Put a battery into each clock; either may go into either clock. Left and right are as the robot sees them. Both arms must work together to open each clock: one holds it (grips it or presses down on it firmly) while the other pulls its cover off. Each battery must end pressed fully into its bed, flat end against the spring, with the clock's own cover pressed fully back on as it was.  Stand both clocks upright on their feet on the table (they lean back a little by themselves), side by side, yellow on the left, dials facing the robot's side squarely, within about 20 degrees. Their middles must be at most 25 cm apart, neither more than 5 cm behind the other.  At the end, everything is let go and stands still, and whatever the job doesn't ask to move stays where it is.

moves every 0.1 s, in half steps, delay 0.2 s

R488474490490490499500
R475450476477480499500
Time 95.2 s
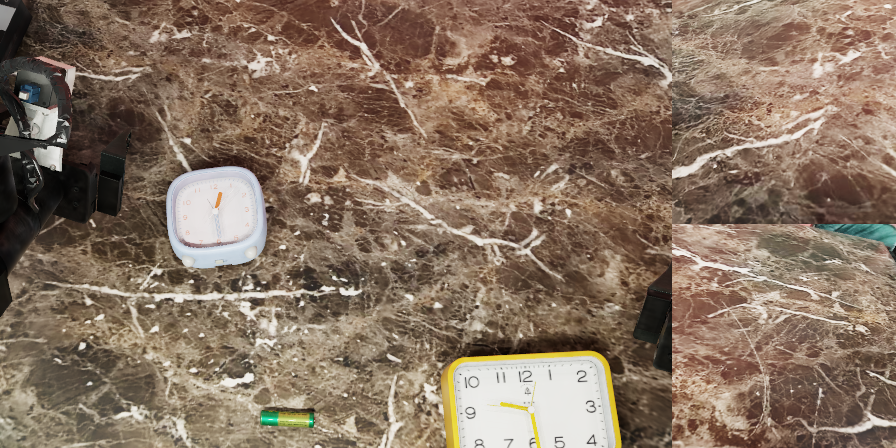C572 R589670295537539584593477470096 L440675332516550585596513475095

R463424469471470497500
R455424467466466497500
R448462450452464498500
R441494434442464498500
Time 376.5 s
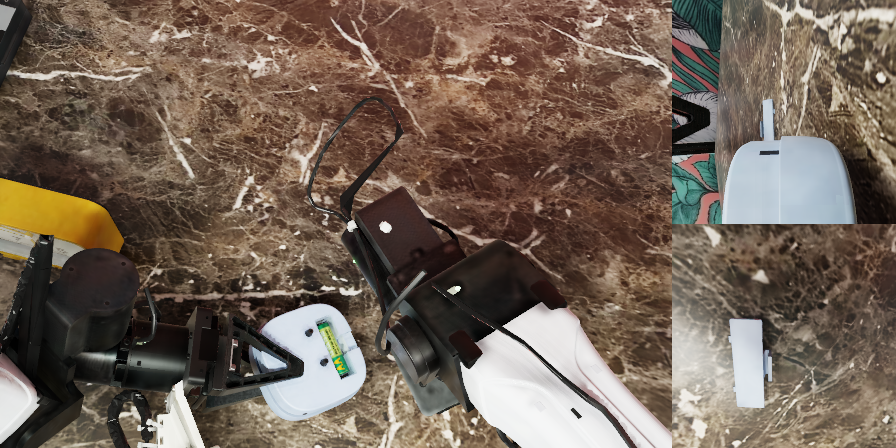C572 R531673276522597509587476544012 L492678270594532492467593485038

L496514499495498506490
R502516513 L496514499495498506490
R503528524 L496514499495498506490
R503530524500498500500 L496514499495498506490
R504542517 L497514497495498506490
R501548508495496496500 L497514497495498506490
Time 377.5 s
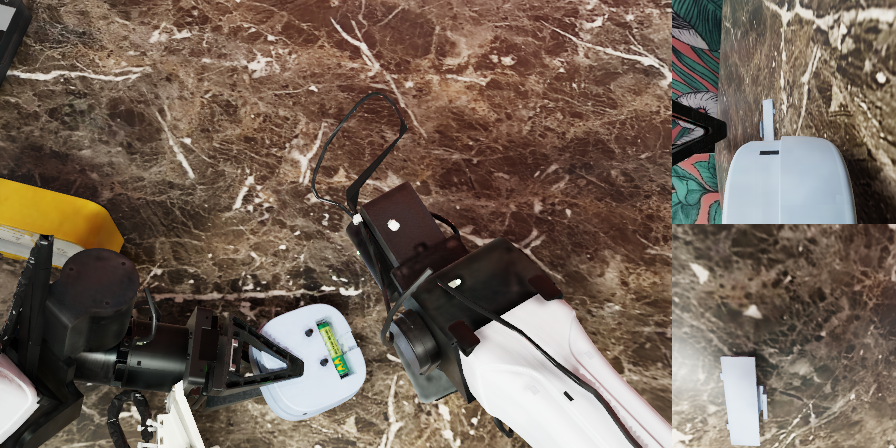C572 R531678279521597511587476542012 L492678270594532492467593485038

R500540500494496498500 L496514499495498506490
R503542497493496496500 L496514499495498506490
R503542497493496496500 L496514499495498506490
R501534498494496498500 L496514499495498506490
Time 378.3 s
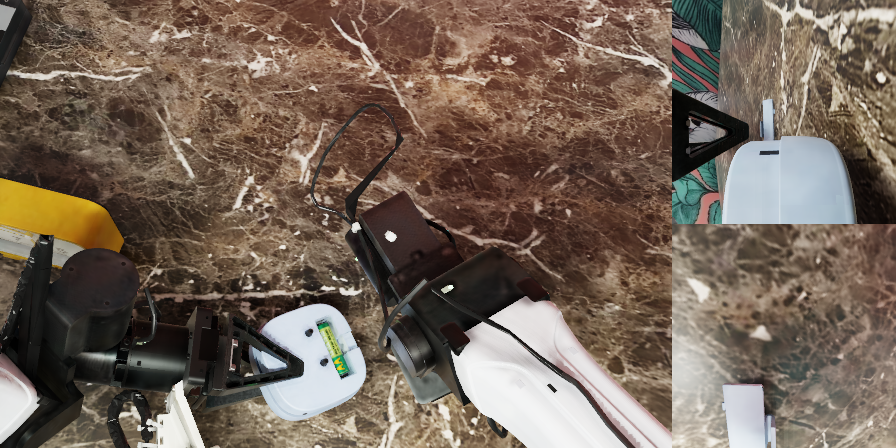C572 R530682279521597512587476543012 L492678270594532492467593485038

R504520495493496496500 L496514499495498506490
R504520495493498496500 L496514499495498506490
R504520495493498496500 L496514499495498506490
R504520495493498496500 L496514499495498506490
R504520495493498496500 L496514499495498506490
R504520495493498496500 L496514499495498506490
R504518495494498498500 L497514497495498506490
R501508498 L497514497493498505490
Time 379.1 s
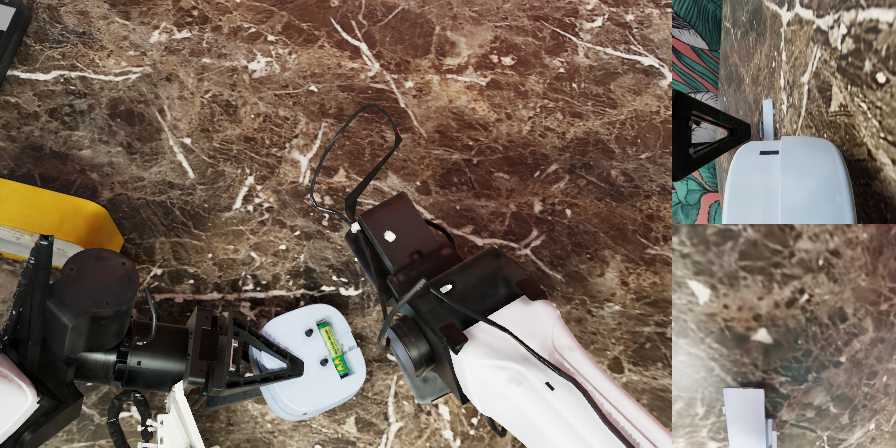C572 R531683279522597511587476543012 L492678270594532492467593485038

L496514499495498506490
L496514499495498506490
R500508500 L496514499495498506490
R500514500 L496514499495498506490
R499520502 L496514499495498506490
R498524499 L497514497495498506490
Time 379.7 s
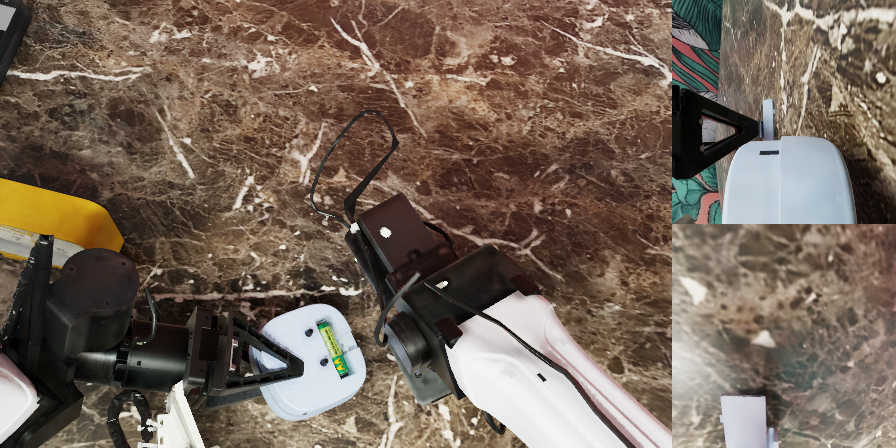C572 R531685279522597510587476544012 L492678270594532492467593485038

R498518499 L497514497495498506490
R498510499 L496514499495498506490
R498508499 L496514499495498506490
R498508499 L496514499495498506490
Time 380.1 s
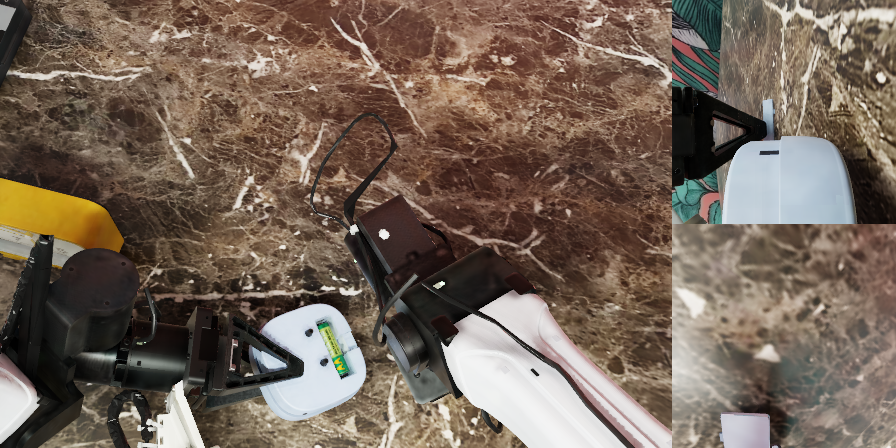C572 R531686279522597510586476544012 L492678270594532492467593485038

R498508499 L496514499495498506490
R498508499 L496514499495498506490
R498508499 L496514499495498506490
R500508497 L496514499495498506490
R500508497498498499488 L497514497493498505490
R500506497498498499488 L497514497495498506490
R498508496 L497514497495498506490
R497508495 L496514499495498506490
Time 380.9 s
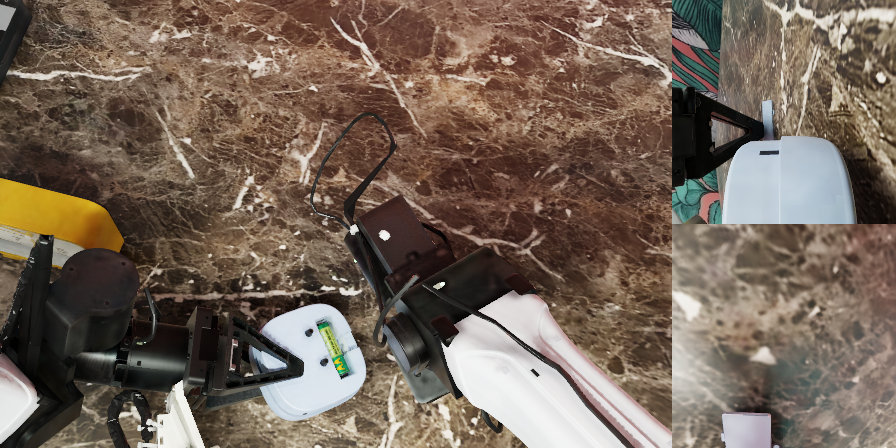C572 R531686280523597511586474544000 L492678270594532492467593485038

R497508495 L496514499495498506490
R497510495 L496514499495498506490
R497508495 L496512499495498506490
R495508493 L496514499495498506490
R495508493 L496514499495498506490
R495508493 L496514499495498506490
R497508495 L496514499495498506490
R497508495 L497514497495498506490
R497508495 L497514497495498506490
R497508495 L496514499495498506490
R495508493 L496514499495498506490
R495476493492500512500 L496514499495498506490
R495442493488500521500 L496514499495498506490
R485414493483500533500 L496514499495498506490
R477390493482500543500 L496514499495498506490
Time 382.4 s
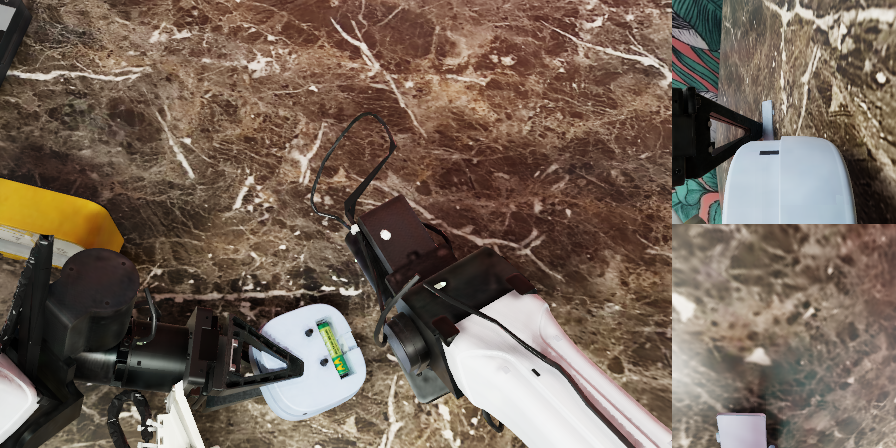C572 R531686279521597508587478544000 L492678270594532492467593485038

R452382491484498547500 L496514499495498506490
R435390481483498548500 L496514499495498506490
R418408473479498550500 L497514497495498506490
R414424469478498547500 L497514497495498506490
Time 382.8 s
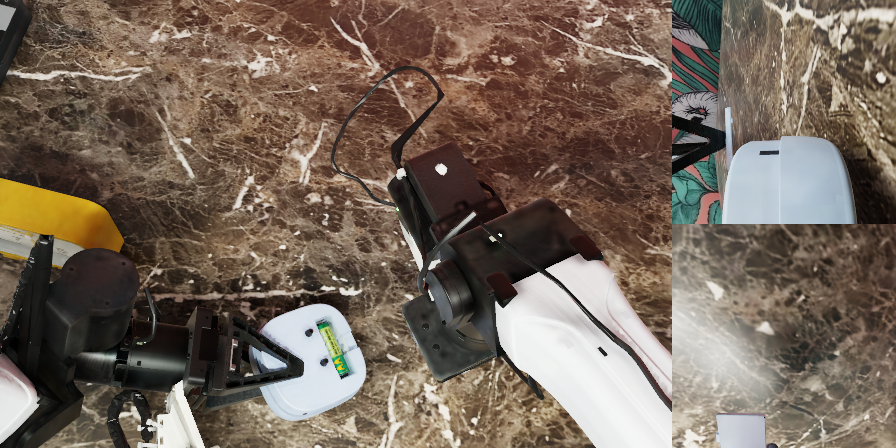C572 R528674281502600501590498543000 L492678270594532492467593485038

R431440470482498537500 L496514499495498506490
R435452474483498533500 L496514499495498506490
R440460475484500528500 L496514499495498506490
R442464482485500527500 L496514499495498506490
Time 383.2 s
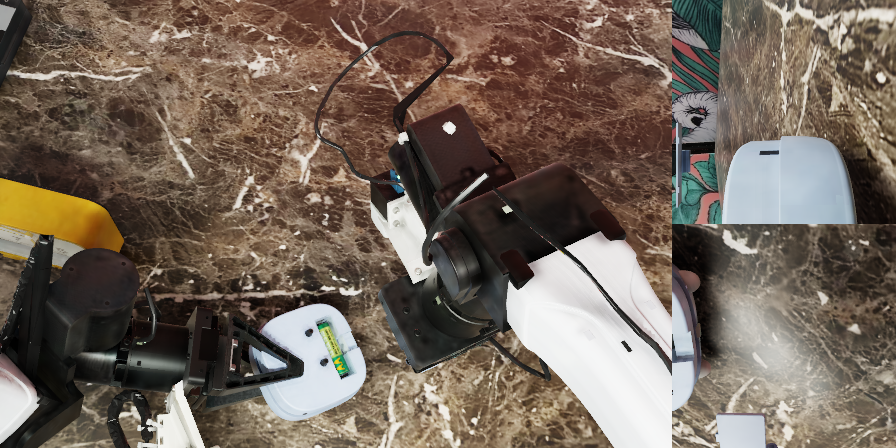C572 R517666279483598492588519543000 L492678270594532492467593485038

R446464483488500524500 L496514499495498506490
R458466488490502521500 L496514499495498506490
R462472489492502519500 L497514497495498506490
R467478490492502519500 L497514497495498506490
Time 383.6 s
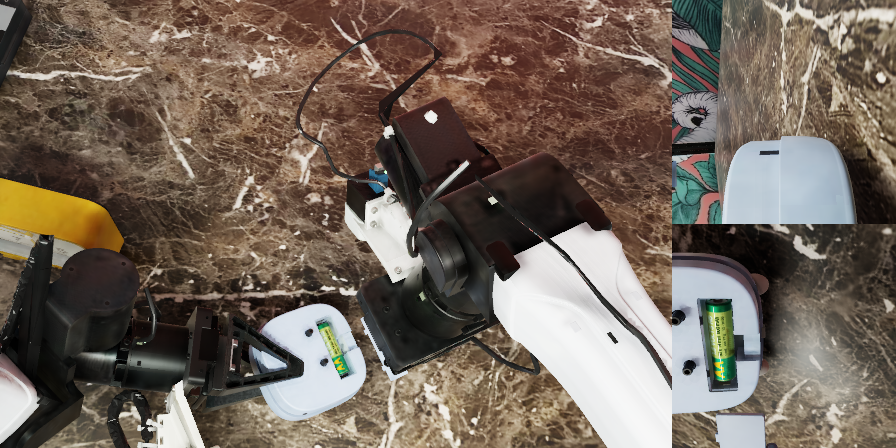C572 R512665277475596487586528543000 L492678270594532492467593485038

R465482491492502519500 L496514499495498506490
R465484494492502519500 L496514499495498506490
R465486494493502520500 L496514499495498506490
R467486496494502519500 L496514499495498506490
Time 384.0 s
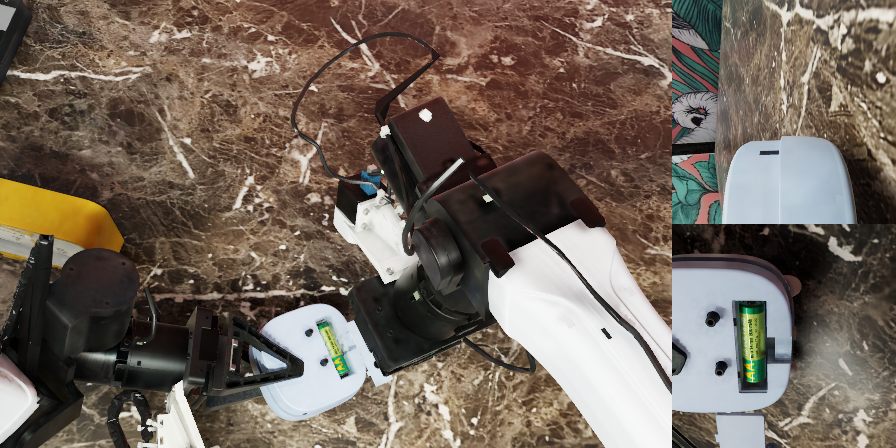C572 R509665276469594484584535541000 L492678270594532492467593485038

R474484496496502515500 L496514499495498506490
R481486494497502510500 L496514499495498506490
R487486494496502507500 L496514499495498506490
R487486494496502507500 L496514499495498506490
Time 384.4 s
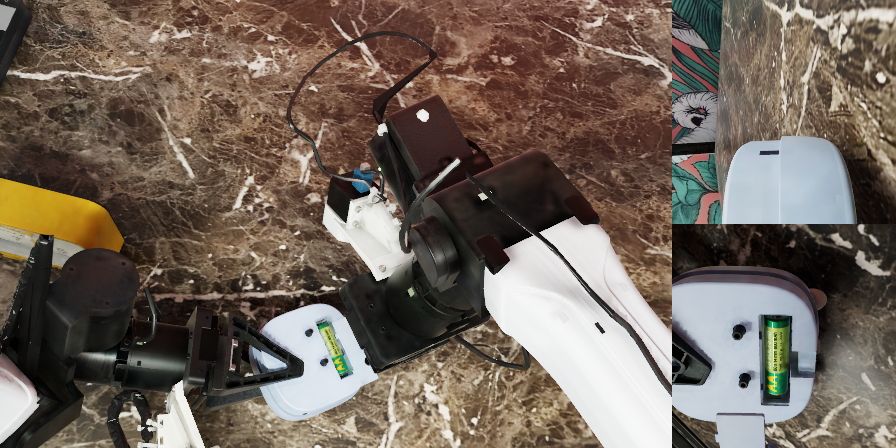C572 R507665276465592483582539541000 L492678270594532492467593484038

R488486492496502507500 L497514497495498506490
R488486492496502507500 L497514497495498506490
R490486494498502506500 L496514499495498506490
R490486494496502505500 L496514499495498506490
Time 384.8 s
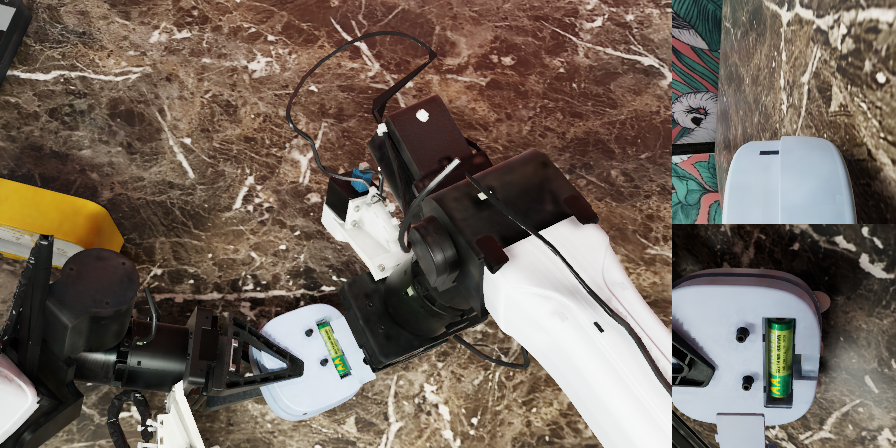C572 R506665276464592483582540541000 L492678270594532492467593484038

R491486492496502505500 L496514499495498506490
R491486492496502505500 L496514499495498506490
R491486492496502505500 L496514499495498506490
R491486492496502505500 L496514499495498506490
R491486492496502505500 L496514499495498506490
R491486492 L497514497495498506490
R492488494 L497514497495498506490
R494488498 L496514499495498506490
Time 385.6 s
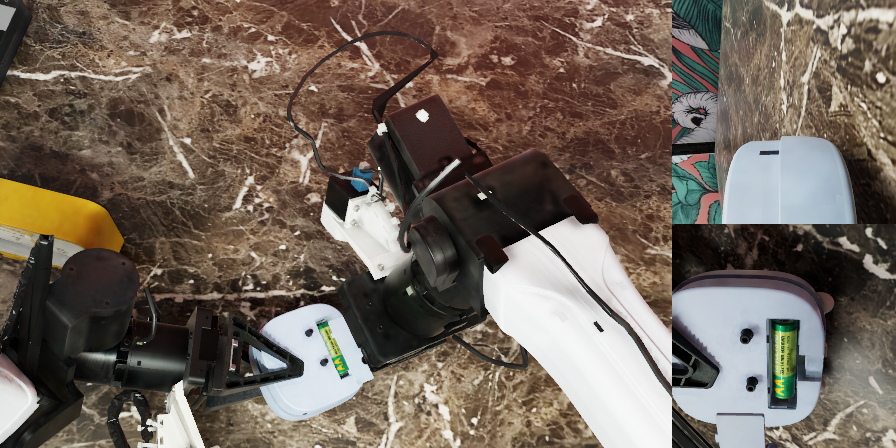C572 R506665276463591482582541539000 L492678270594532492467593484038

R496490499 L496514499495498506490
R496490499 L496514499495498506490
R497490500 L496514499495498506490
R497490500 L496514499495498506490
R497490500 L496514499495498506490
R497490500 L497514497495498506490
R497490500 L496512499495498506490
R497490500 L496514499495498506490
R496490502 L496514499495498506490
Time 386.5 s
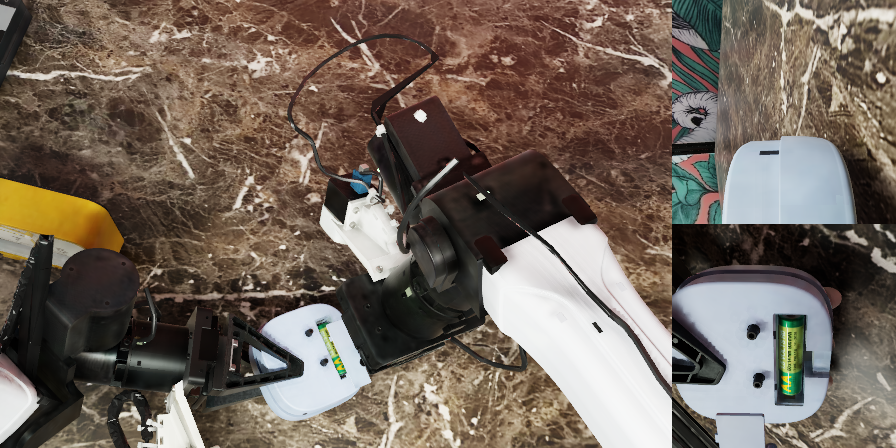C572 R506664275463591481582542538000 L492678270594532492467593484038

R496490502 L497514497495498506490
R497492503 L496514499495498506490
R499494502 L496514499495498506490
R499494502 L496514499495498506490
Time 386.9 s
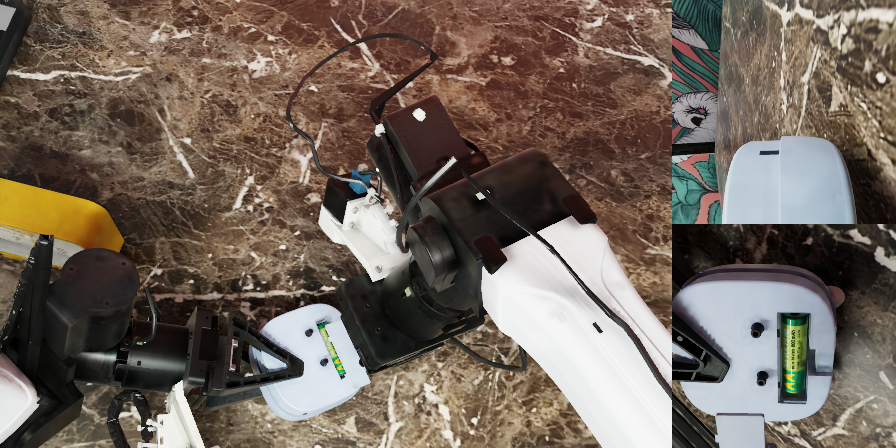C572 R505664275462591481582542539000 L492678270594532492467593484038

R497494503 L496514499495498506490
R497494503 L496514499495498506490
R497494503 L496514499495498506490
R499494502 L497514497495498506490
R499494502 L497514497495498506490
R494514513502498504500 L496514499495498506490
R490528521500498506500 L496514499495498506490
R489532522500498506500 L496514499495498506490
R492540522 L496514499495498506490
R494538519502496504500 L496514499495498506490
R497538516503496505500 L496514499495498506490
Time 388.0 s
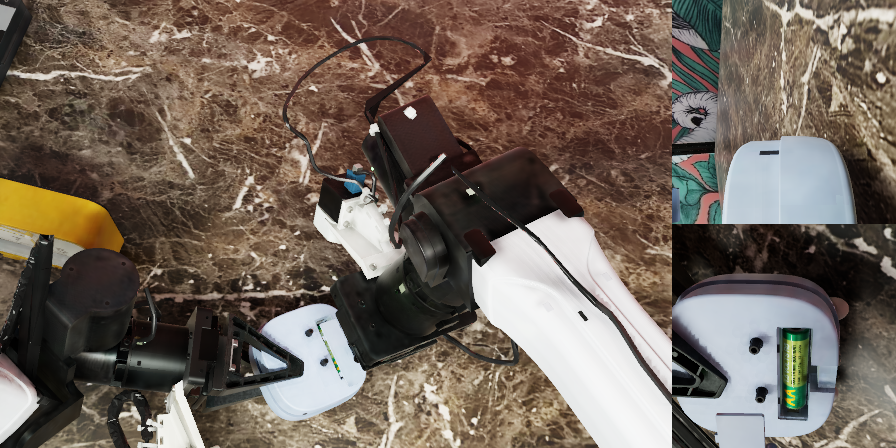C572 R504667276461590479581544538000 L492678270594532492467593484038

R499534510 L497514497495498506490
R500534506 L496514499495498506490
R503536503 L496514499495498506490
R506540500 L496514499495498506490
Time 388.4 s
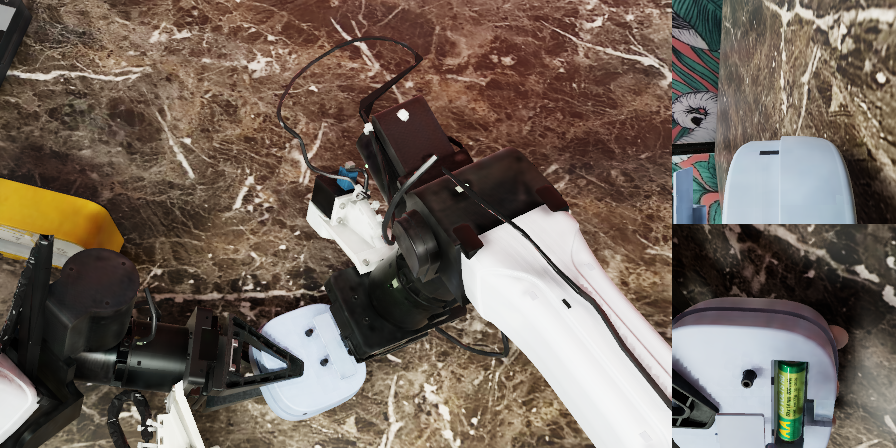C572 R502669278459589481580545540000 L492678270594532492467593484038

R507542498 L497514497495498506490
R507542498 L496514499495498506490
R506536500 L496514499495498506490
R506530500 L496514499495498506490
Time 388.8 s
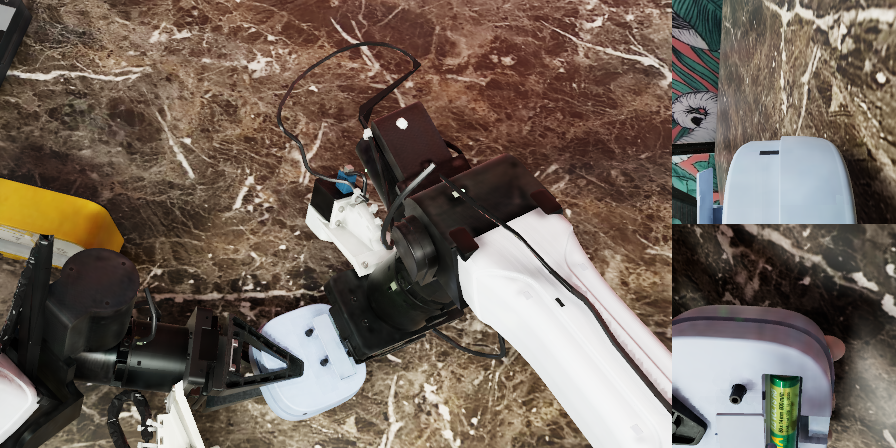C572 R502672278459589481580545540000 L492678270594532492467593484038

R506524500 L496514499495498506490
R507522498 L496514499495498506490
R508522496 L496514499495498506490
R507522495 L497514497495498506490
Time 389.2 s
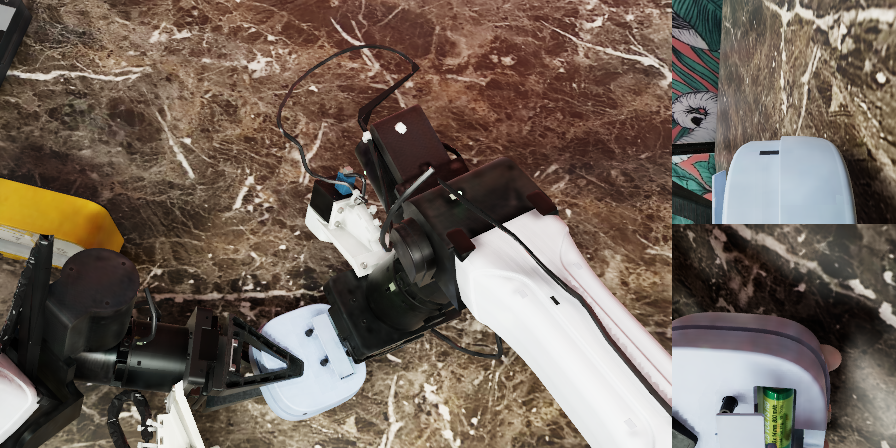C572 R502673279459589481580545540000 L492678270594532492467593484038

R507522495 L497514497495498506490
R508520496 L496514499495498506490
R506516500 L497514500495498506490
R507516498 L496514499495498506490
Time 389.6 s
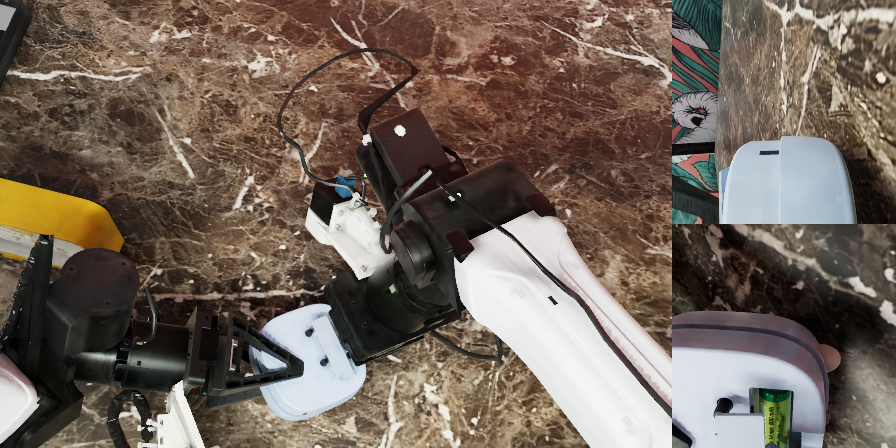C572 R502674278459589481579545540000 L492678270594532492467593484038

R507514498 L496514499495498506490
R507514498 L496514499495498506490
R507514498 L496514499495498506490
R507514498 L496514499495498506490
R507514498 L496514499495498506490
R507514498 L497514497495498506490
R510514498 L497514497495498506490
R510512498 L496514499495498506490
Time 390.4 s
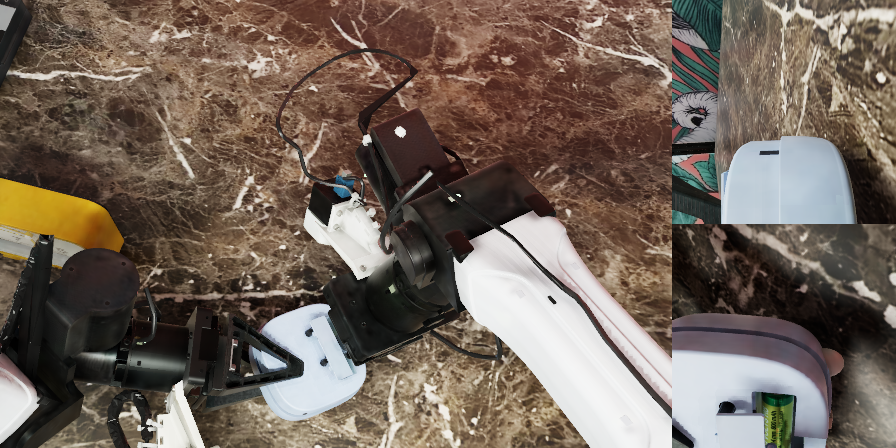C572 R502674278458588480578547541000 L492678270594532492467593484038

R511512499498500493500 L496514499495498506490
R511512499498502493500 L496514499495498506490
R511512499498502493500 L496514499495498506490
R514510499499502492500 L496514499495498506490
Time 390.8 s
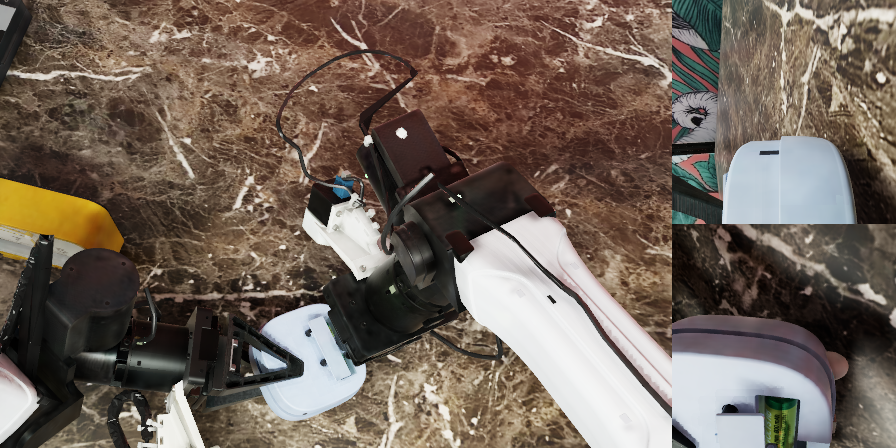C572 R501675278457588480578548541000 L492678270594532492467593484038

R514510499499502492500 L496514499495498506490
R513510500499502492500 L497514497495498506490
R514512499499502492500 L496514499495498506490
R513510500499502492500 L496514499495498506490
R518514500499502492500 L496514499495498506490
R524516502499502492500 L497514497495498506490
R529520503499502492500 L496514499495498506490
R527518502499500492500 L496514499495498506490
R524518499498500490500 L496514499495498506490
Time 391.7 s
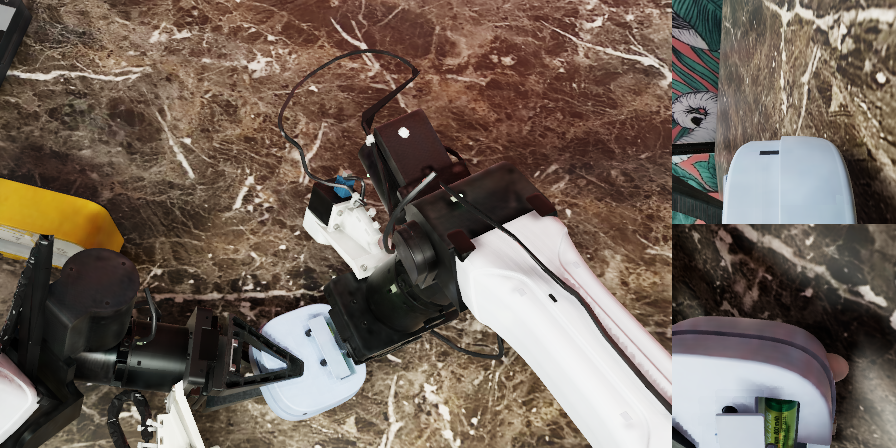C572 R502675279455587480577549540000 L492678270594532492467593484038

R524518497499500489500 L496514499495498506490
R522520495498500487500 L496514499495498506490
R522520495498500487500 L496514499495498506490
R522520495498500487500 L497514497495498506490
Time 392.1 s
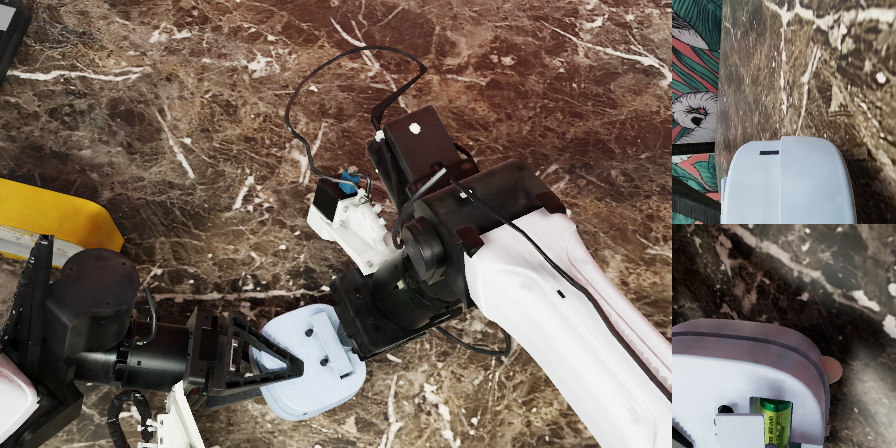C572 R502674279454587480577550541000 L492678270594532492467593484038

R522520495498502487500 L497514497495498506490
R522518495498502487500 L496514499495498506490
R522518495498502487500 L497512500495498506490
R522518495498502487500 L496514499495498506490
R522520495498502487500 L496514499495498506490
R522518495498502487500 L496514499495498506490
R522518495498502487500 L496514499495498506490
R522518495498502487500 L496514499495498506490
R522518495498502487500 L496514499495498506490
R522518495498502487500 L497514497495498506490
R522518495498502487500 L497514497495498506490
R521502497498502487500 L496514499495498506490
R520486496496502486500 L496514499495498506490
R518470497496502486500 L496514499495498506490
R514456502499502486500 L496514499495498506490
R508460506502502491500 L496512499496498505490
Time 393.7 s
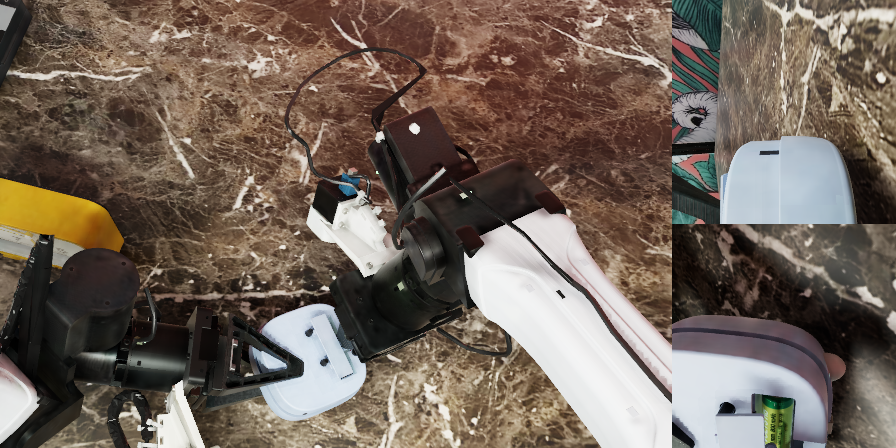C572 R503674278457588479578548540000 L492678270594532492467593484038

R495464506 L496514499495498506490
R490472505 L497514497495498506490
R489472507 L497514497496498505490
R485472508503500505500 L496514499495498506490
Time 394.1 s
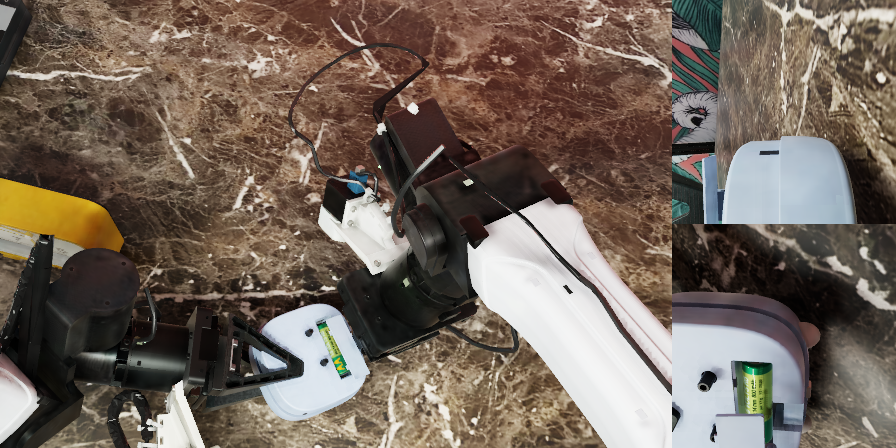C572 R506673278462590478581544540001 L492678270594532492467593484038

R485472508505500507500 L496514499495498506490
R484472510505500507500 L496514499495498506490
R485472511505500507500 L496514499495498506490
R485472511505500507500 L496514499495498506490
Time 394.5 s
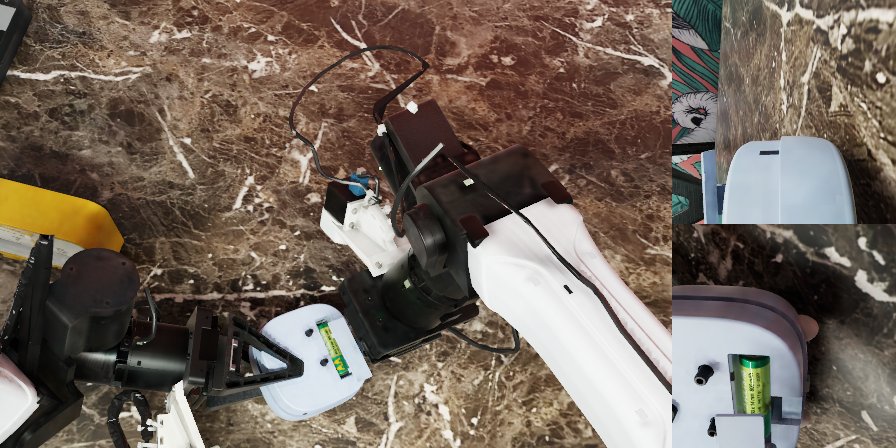C572 R506673278462590477581544539001 L492678270594532492467593484038

R482472511506500508500 L496514499495498506490
R484474513506500508500 L497514497495498506490
R484474513506500508500 L496514499495498506490
R484474513506500508500 L496514499495498506490
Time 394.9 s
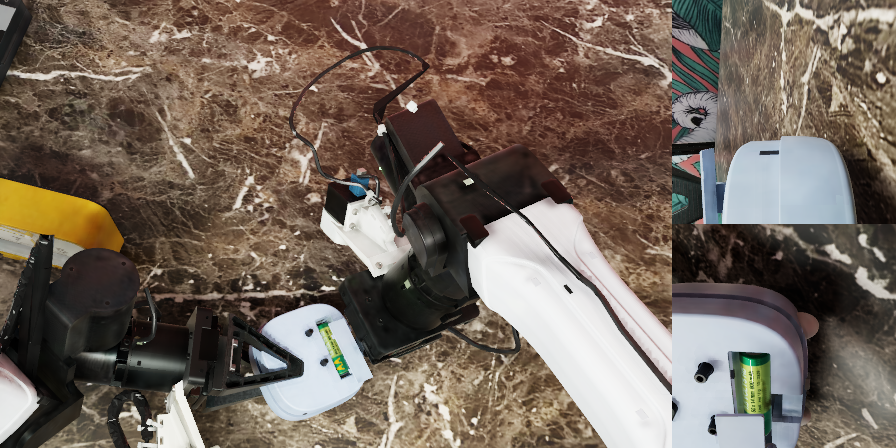C572 R506672278462590477581544539001 L492678270594532492467593484038

R484474513506500508500 L496514499495498506490
R484474513506500508500 L497514497495498506490
R485476511505500507500 L496514499495498506490
R486480507503500505500 L496514499495498506490
R489486501 L496514499495498506490
R493490496 L496514499495498506490
R494490498 L496512499495498506490
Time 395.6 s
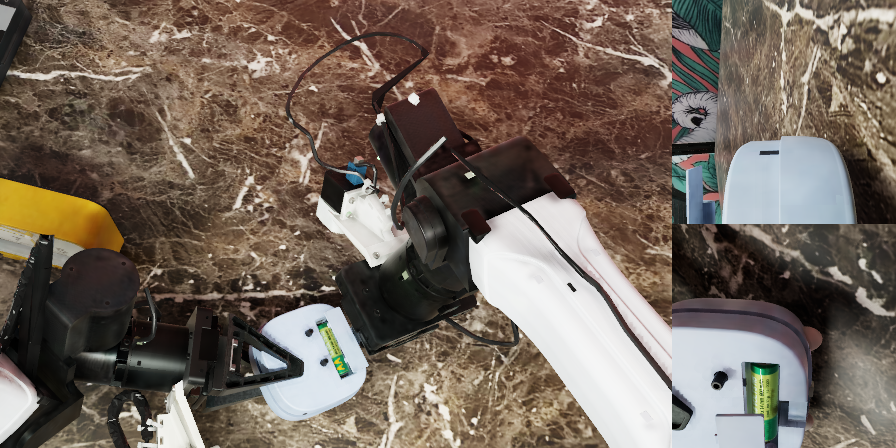C572 R505670280461590480580544541001 L492678270594532492467593484038

R494490498 L496514499495498506490
R494490498 L497514497495498506490
R493490499 L497514497495498506490
R493490499 L496514499495498506490
R493492499 L496514499495498506490
R494492498 L496514499495498506490
R494492498 L496514499495498506490
R494504498 L496514499495498506490
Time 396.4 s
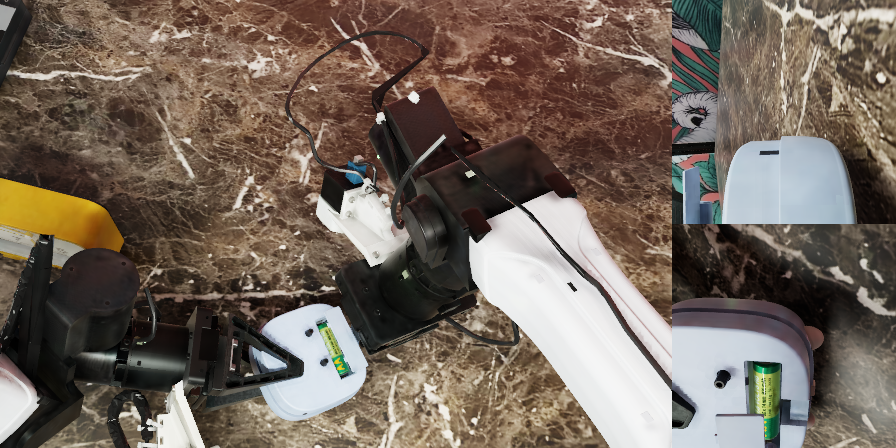C572 R505670280461590479580544540001 L492678270594532492467593484038

R494512498 L496514499495498506490
R494518498 L497514497495498506490
R495520496 L496514499495498506490
R495524493 L496514499495498506490
R495526493 L496514499495498506490
R495530493 L497514497495498506490
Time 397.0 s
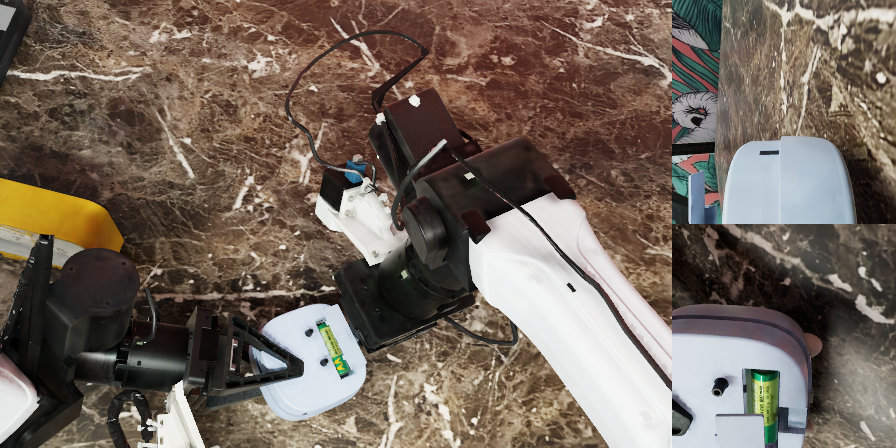C572 R505671280461590481580544541001 L492678270594532492467593484038

R496532492 L496514499495498506490
R496532492 L496514499495498506490
R496526492 L496514499495498506490
R495520493 L496514499495498506490
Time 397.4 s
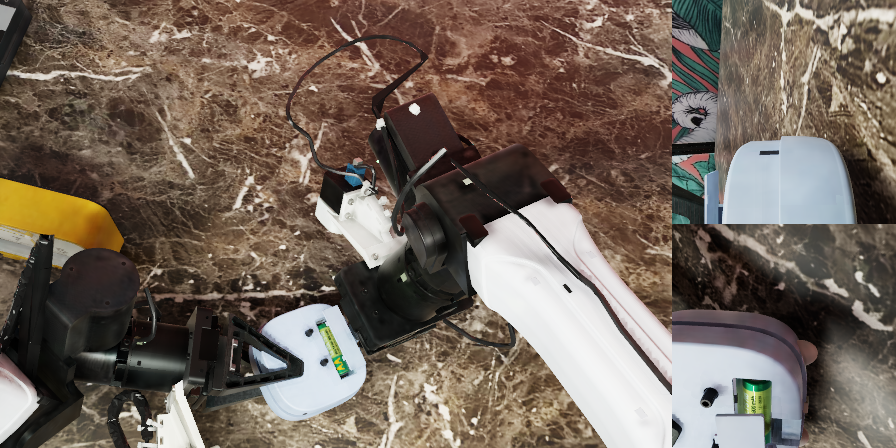C572 R505673280460590481580544541001 L492678270594532492467593484038

R496518492 L496514499495498506490
R496516492 L496514499495498506490
R498516490 L497514497495498506490
R498516490 L497514497495498506490
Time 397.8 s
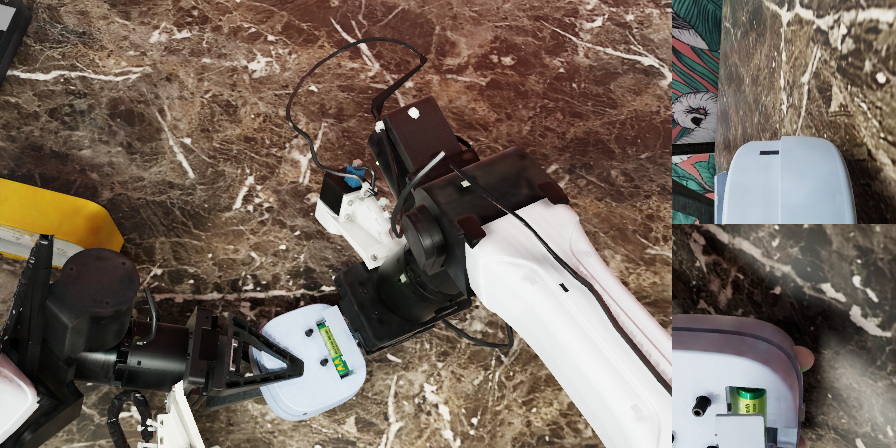C572 R505674281460590482580544541001 L492678270594532492467593484038

R498516490 L496514499495498506490
R498516490 L496514499495498506490
R498516490 L496514499495498506490
R498514490 L496514499495498506490
R498510493 L496514499496498505490
R497504497 L496514499495498506490
L497514497495498506490
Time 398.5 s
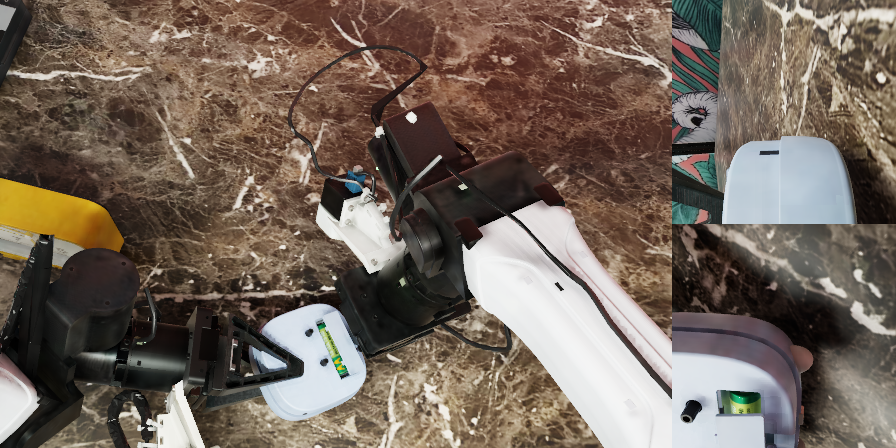C572 R505676279460589480580545540001 L492678270594532492467593484038

L497514497495498506490
L496514499495498506490
R495508496 L497514500496498505490
R492514494 L496514499495498506490
R492518491 L496512499495498506490
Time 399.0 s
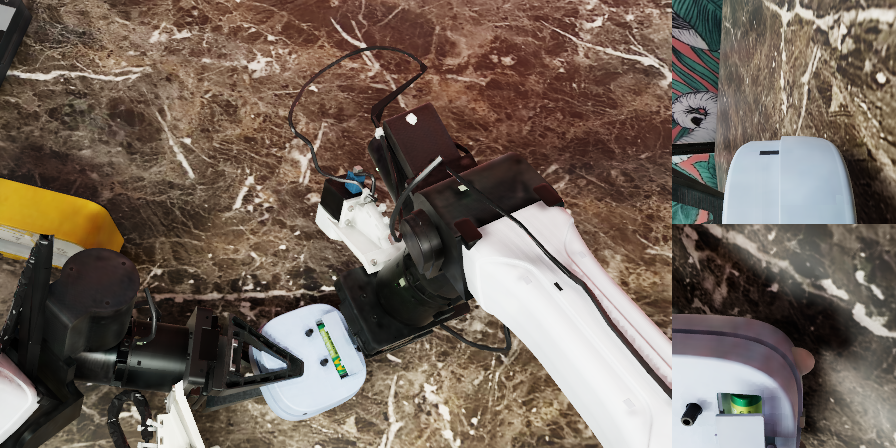C572 R504676280459589480580545540001 L492678270594532492467593484038

R495520490 L496514499495498506490
R498520490 L496514499495498506490
R498522487 L496514499496498505490
R499522486 L496514499495498506490
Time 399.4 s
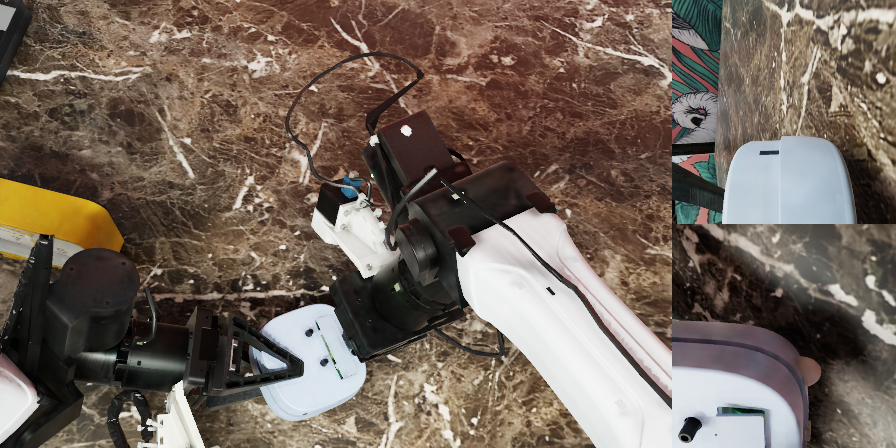C572 R503678279458589480580546538001 L492678270594532492467593484038

R500522487 L497514497495498506490
R500520487 L497514497495498506490
R500520487 L496512499496498505490
R500520487 L497514500496496505490
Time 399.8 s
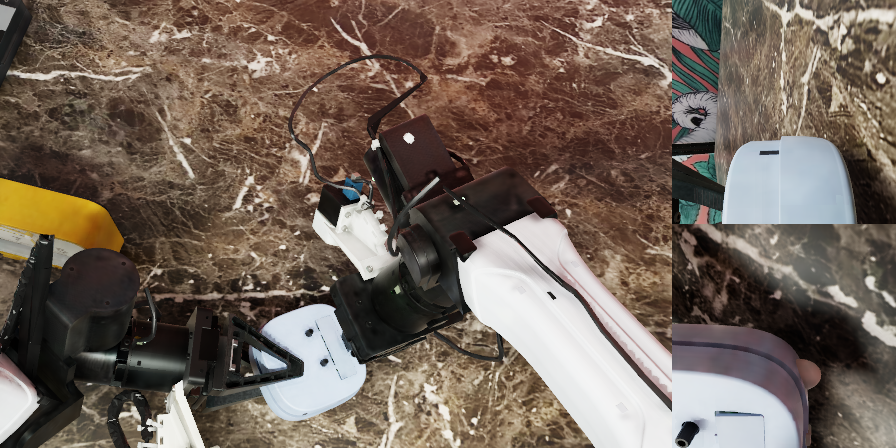C572 R503678279458589481580546538001 L492678270594532492467593484038

R502520486 L496514499495498506490
R502520486 L496512499496498505490
R500520487 L496512499496498505490
R500520487 L496512499496498505490
R500520487498496496514 L496512499496498505490
R500520487498496496510 L496512499496498505490
R500520487498496496507 L496512499496498505490
R495516485 L497512500496498505490
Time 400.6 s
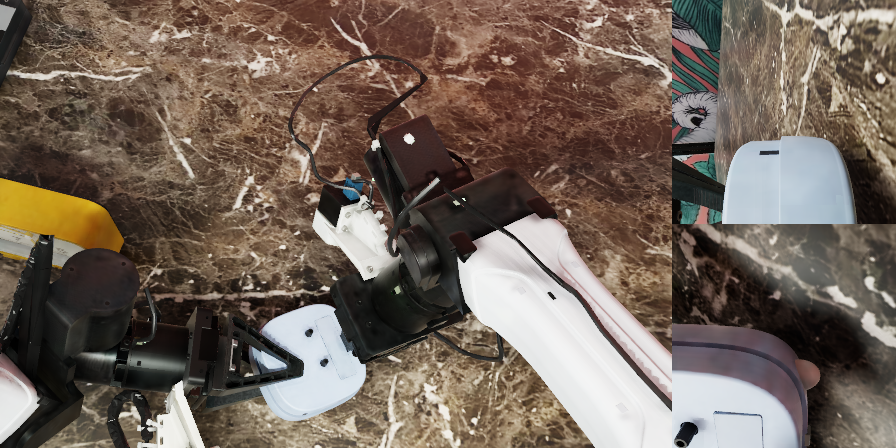C572 R504678279458589482580545538011 L492678270594532492467593484038

R495516485 L497514500495498506490
R495516485 L497514500496498505490
R496516486 L497512500496498505490
R496516486 L497512500496498505490
R501484490 L498512499496498505490
R507454495 L498512499496498505490
R508434488500496497500 L497512500496498505490
R507418482501496496500 L496512502496496505490
R505414478505496494500 L497512500496496505490
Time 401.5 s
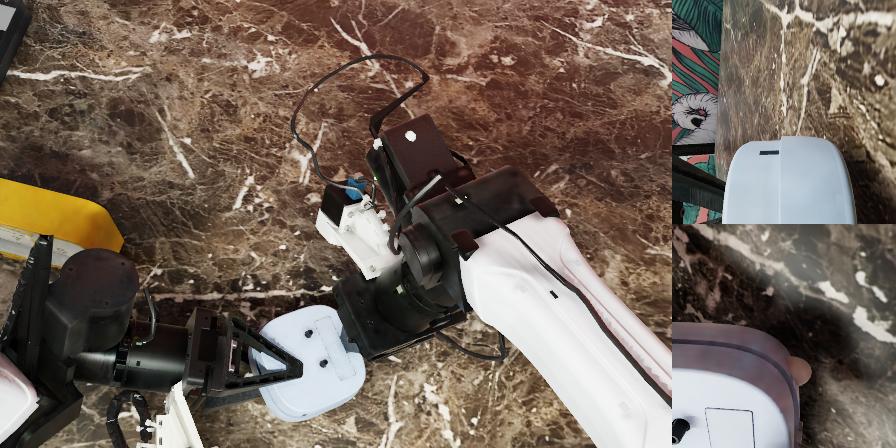C572 R504676279459589480581545538011 L492678270594532492467593484038

R504406477510496495500 L497514500496496505490
R502422486511498496500 L497512500496496505490
R506444492508498496500 L497512500496498505490
R507464501507500495500 L497512500495498506490
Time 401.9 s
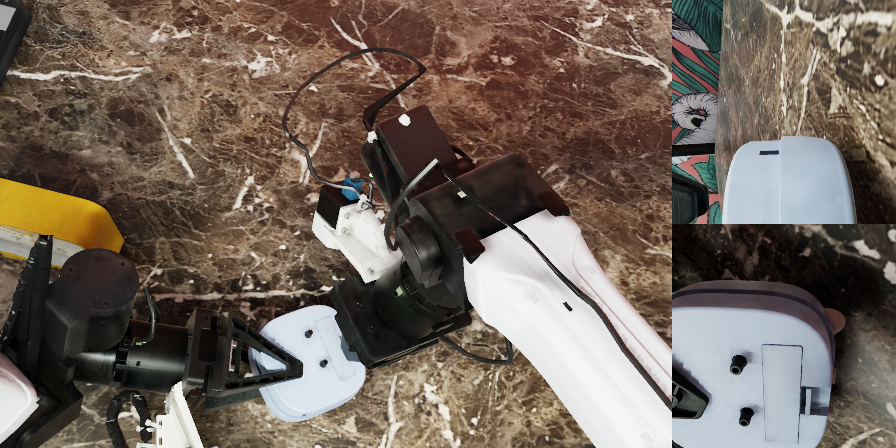C572 R504668275461589478581545539011 L492678270594532492467593484038

R507472504508500496500 L497512500495498506490
R505474507508500496500 L497512500495496506490
R504474508510500498500 L496512502495496506490
R504474508510500498500 L496512502495496506490
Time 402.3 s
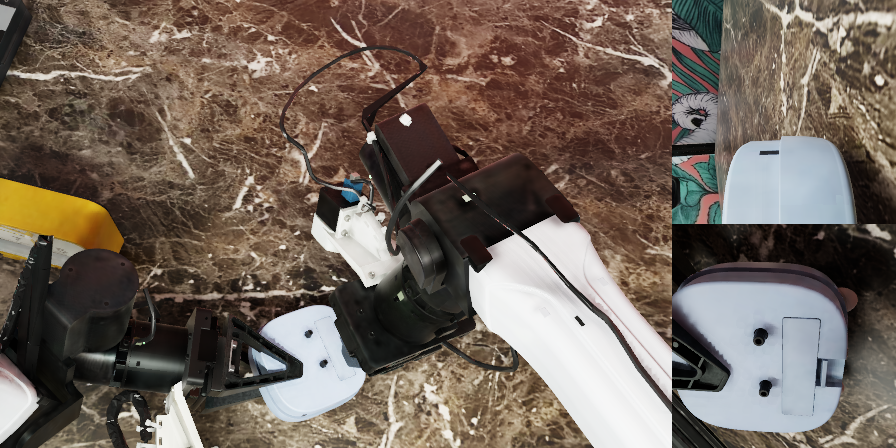C572 R504666274462590478581544538011 L492678270594532492467593484038

R504474508510500498500 L497512500496498505490
R504474508510500498500 L497512500496498505490
R504474508508498499500 L497512500495498506490
R502474507508498499500 L497512500495496506490
R500476506507498501500 L497512500495496506490
R502482501507498501500 L496512502495496506490
